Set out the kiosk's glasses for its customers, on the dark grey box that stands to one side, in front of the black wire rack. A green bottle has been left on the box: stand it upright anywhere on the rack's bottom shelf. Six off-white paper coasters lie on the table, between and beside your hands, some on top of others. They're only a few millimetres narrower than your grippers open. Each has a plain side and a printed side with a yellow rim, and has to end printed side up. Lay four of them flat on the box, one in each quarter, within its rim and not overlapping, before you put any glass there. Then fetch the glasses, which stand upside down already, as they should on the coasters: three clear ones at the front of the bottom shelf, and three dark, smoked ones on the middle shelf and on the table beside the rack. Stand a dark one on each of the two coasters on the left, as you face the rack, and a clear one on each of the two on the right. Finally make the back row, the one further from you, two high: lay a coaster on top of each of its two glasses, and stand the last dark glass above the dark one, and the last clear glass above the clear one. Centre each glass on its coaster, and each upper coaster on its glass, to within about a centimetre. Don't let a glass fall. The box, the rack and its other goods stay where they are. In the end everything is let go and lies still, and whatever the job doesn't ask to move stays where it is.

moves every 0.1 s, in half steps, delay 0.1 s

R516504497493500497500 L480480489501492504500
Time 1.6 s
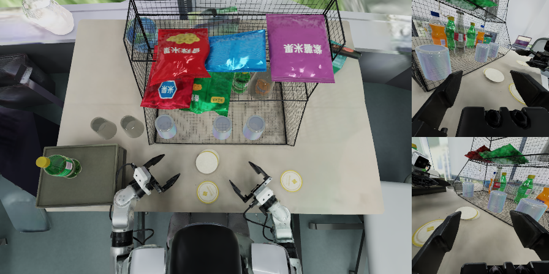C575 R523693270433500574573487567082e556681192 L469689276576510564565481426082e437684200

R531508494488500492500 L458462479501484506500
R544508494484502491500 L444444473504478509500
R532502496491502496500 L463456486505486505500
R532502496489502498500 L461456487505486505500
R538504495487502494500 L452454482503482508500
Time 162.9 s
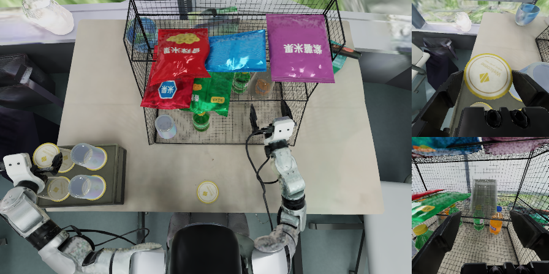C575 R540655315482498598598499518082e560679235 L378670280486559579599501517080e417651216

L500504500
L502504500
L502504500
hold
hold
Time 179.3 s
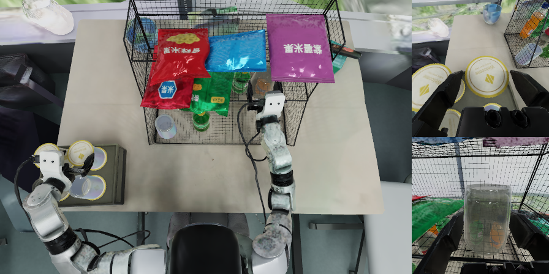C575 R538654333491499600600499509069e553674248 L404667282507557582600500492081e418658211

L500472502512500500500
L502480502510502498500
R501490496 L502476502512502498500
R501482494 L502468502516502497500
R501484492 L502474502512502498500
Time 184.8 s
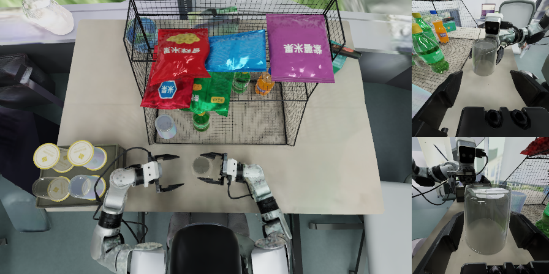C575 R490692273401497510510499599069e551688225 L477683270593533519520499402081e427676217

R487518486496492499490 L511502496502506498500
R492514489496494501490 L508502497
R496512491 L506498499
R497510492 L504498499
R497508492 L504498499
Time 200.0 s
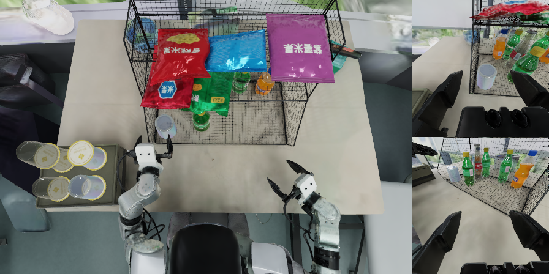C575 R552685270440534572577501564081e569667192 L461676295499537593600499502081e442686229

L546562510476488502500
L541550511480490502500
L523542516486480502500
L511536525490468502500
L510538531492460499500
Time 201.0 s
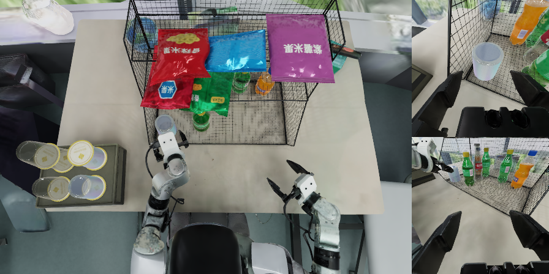C575 R552685270440534572577501564081e569667192 L465692303465552577591502540081e458689234

L507504515502486500500e540498507
L506500513502488502500
L503496516503488504500
L509500517502486500500
L511500516502486500500
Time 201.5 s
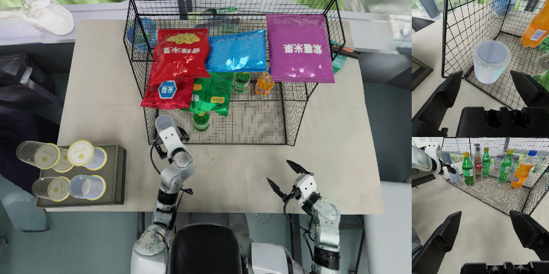C575 R552685270440534572577501564081e569667192 L463695306454554571585503553081e464688236

L509500517502486500500
L511496514502492502500
L514490510e523494504
L518488507e520498500
L518484507506504501500
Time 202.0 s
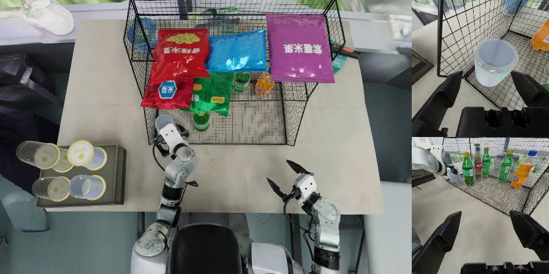C575 R552685270440534572577501564081e569667192 L462697307448555565580504560081e467687238

L516482507506504501500
L518484507506506501500
L515488505504504499500
L511492504
L506496501
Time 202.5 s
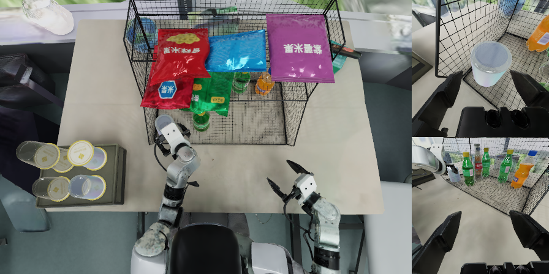C575 R552685270440534572577501564081e569667192 L463696308449553567581503559081e468687238

L502498500
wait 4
L494504509500490500500
L487508517500480500500
L481512520498472500500
L477514516498470500500
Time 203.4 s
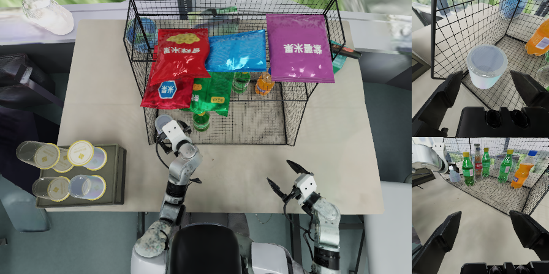C575 R552685270440534572577501564081e569667192 L463696311444553564576502565081e470685241

L478514514498470500500
L480512512500470502500
L487508506500480502500
L486508502501480504500
L489504504503476506500e523478516
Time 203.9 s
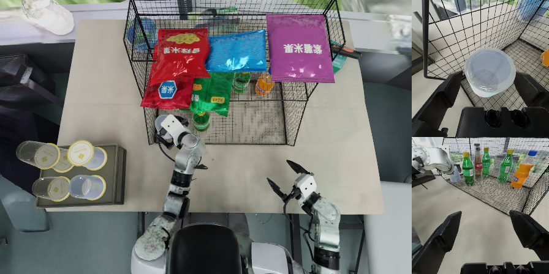C575 R552685270440534572577501564081e569667192 L459698313433553552563502578081e473681245

L492502503503480504475e523480512
L494502499501490504475
L492500499500496502486
L496498501500500502490
L496498501500500502490
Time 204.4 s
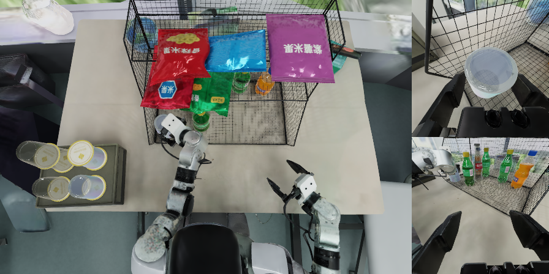C575 R552685270440534572577501564081e569667192 L459698313428552547556502583068e476679247

L498498500500500502490
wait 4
L504492501500508500490
Re500500500 L504492501500508500490e493508495
L508484501502514500490
L507486503502510500490
L507488503504506497490
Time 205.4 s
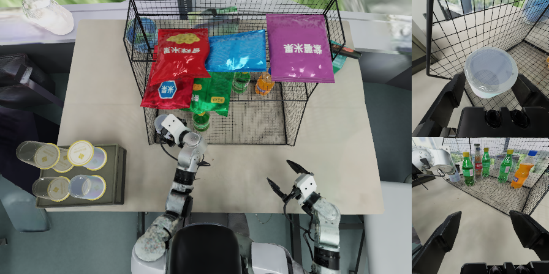C575 R552685270440534572577501564081e569667192 L460697313431551551561504579068e475680246

L503492504
L500494502
L500496502
L500496502
hold
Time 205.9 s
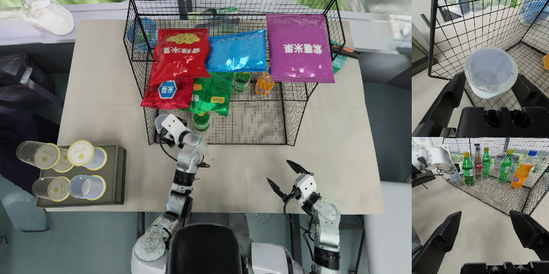C575 R552685270440534572577501564081e569667192 L460697313431552551561503579068e474681245

hold
L507496503500518500490
L511494504500534500490
L517492503500546500490
L523490502500548500490
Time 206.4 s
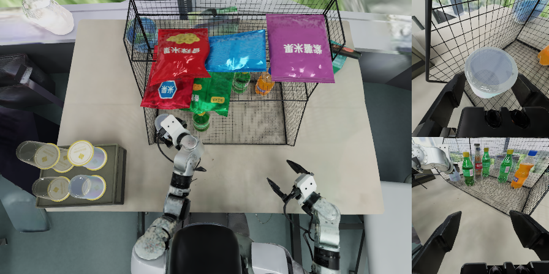C575 R552685270440534572577501564081e569667192 L460696313440552561573503569068e471683243

L526488499500550500490
L526490495500550498490
L525492489500550498490
L525492483499550496490
L524492475499548496490
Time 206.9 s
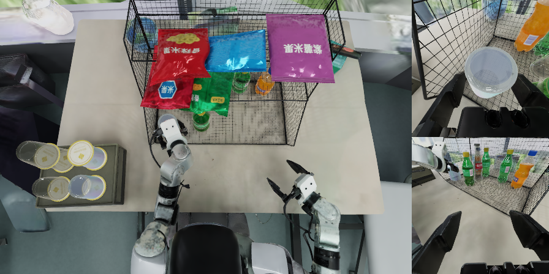C575 R552685270440534572577501564081e569667192 L464694312466551579593504537068e463687239

L523490469499548496490
L519490460499548496490
L514486455499548496490
L510482452499546496490
L505476450501546494490
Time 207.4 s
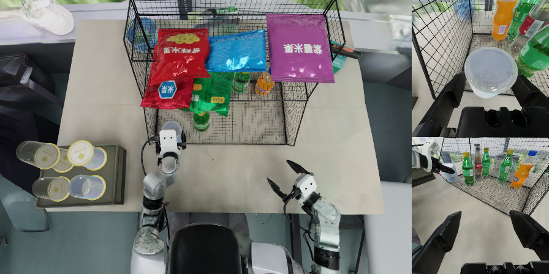C575 R552685270440534572577501564081e569667192 L468692303498552585600504500068e451687234

L504474453499546494490
L504472455499546494490
L509468460499546494490
L507468462499544494490
L508464466499544494490e430450482
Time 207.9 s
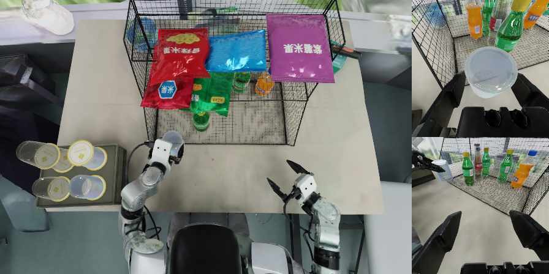C575 R552685270440534572577501564081e569667192 L470686293530553579593503463068e437682230

L507462468499542494490e431444480
L487442472500538490490
L466424471500534488490
L420408486503510491490
L398400498504492491490
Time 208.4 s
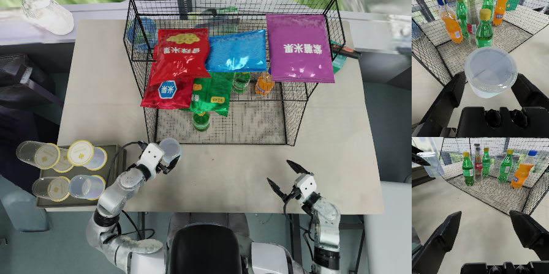C575 R552685270440534572577501564081e569667192 L466675286552555565578502437068e424668225

L381402505504478491490
L375404506507472493490
L371402507507470493490
L367400508509468494490e486428468
L379414505509470494490
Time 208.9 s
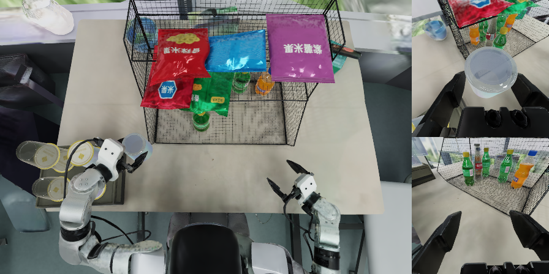C575 R552685270440534572577501564081e569667192 L442659285542556571586500449068e418654219

L397424506511474496490
L409430504511476496490
L429446503510480498490
L427464499510476498490
L418474496510472498490
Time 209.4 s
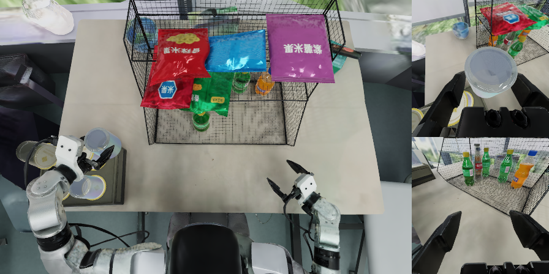C575 R552685270440534572577501564081e569667192 L424651286530555578594499465068e417646216

L410478496508470501490
L430478496508476501490
L442484494508480501490
L452488494510482500490
L452492494508480501490
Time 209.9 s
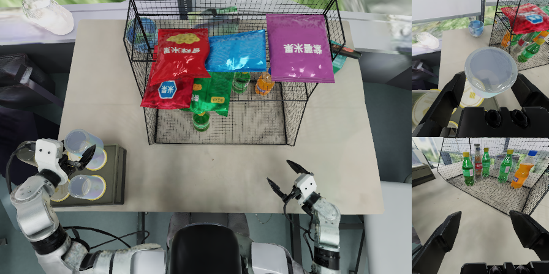C575 R552685270440534572577501564081e569667192 L413652285519554582598499478068e417647215

L459490495508482501490
L463488497507484503490
L467488496506488501490
L469486495506488501490
L471486495508488501490
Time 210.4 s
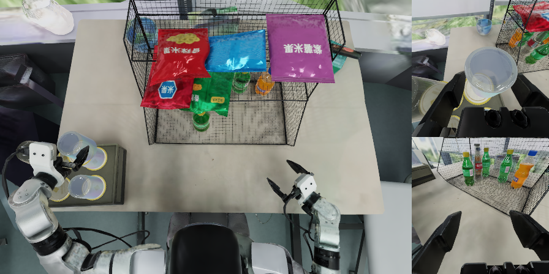C575 R552685270440534572577501564081e569667192 L407654284513554583599499486068e417649214

L473486495508488501490
L473486497506490501490
L479482498507492503490
L483482497507494503490
L487480498507496503490
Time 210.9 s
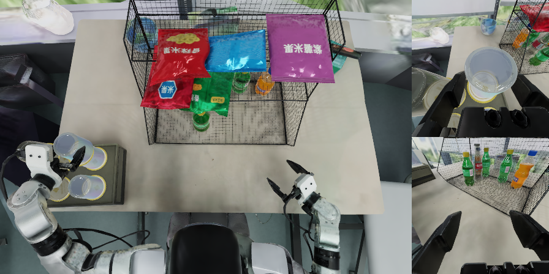C575 R552685270440534572577501564081e569667192 L405655284510554584599499489068e417650214

L487480498506496501490
L487480498506496501490
L487480498506496501490
L491482497506498501490
L496488499
